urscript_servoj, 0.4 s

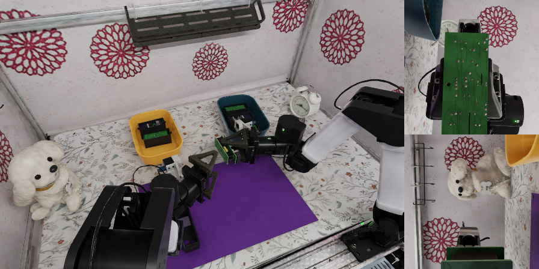R joints 29 112 40 73 -41 92, 346 5 139, 35 94 -1, -2 0 -100, 35. L joints -25 93 18 77 37 -91, 285 68 147, 49 -87 -1, 2 -1 100, 84. Camera -80 239 651, 67 -25 -69, -36 -93 0
servoj([0.4983, 1.9609, 0.6990, 1.2821, -0.7241, 1.6008]) # right
rq_move(158) # right
servoj([-0.4312, 1.6271, 0.3058, 1.3362, 0.6403, -1.5817]) # left
rq_move(22) # left

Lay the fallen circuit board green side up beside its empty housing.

servoj([0.4977, 1.9609, 0.6990, 1.2821, -0.7245, 1.5974]) # right
rq_move(255) # right
servoj([-0.5162, 1.7619, 0.4185, 1.3503, 0.5228, -1.5830]) # left
